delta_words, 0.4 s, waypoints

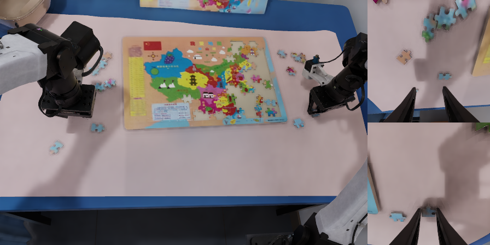R 465 686 375, -1 100 -2, 94 2 33, 30. L -175 646 301, 1 100 -1, 100 -1 -3, 51. Camera 700, 11 90 41, 99 -12 0

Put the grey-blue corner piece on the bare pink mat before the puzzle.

R right 1 up 5 near 3 tipright 1 close 12 L right 0 tipaway 0 close 1
